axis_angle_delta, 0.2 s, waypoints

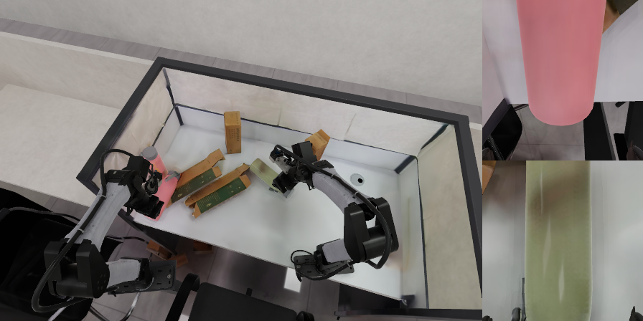R 315 -204 88, 37 33 -87, 66 -75 0, 82. L 216 294 111, 3 8 -100, -42 -90 -8, 82. Camera -118 -24 982, 50 -3 -86, -7 -100 -1

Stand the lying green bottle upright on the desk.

right position: 1.0 1.2 -3.5; rotation: -0.23 0.97 0.10 1.1; gripper: 8.2
left position: 0.0 0.1 0.1; rotation: -0.03 0.19 0.98 0.3; gripper: 8.2
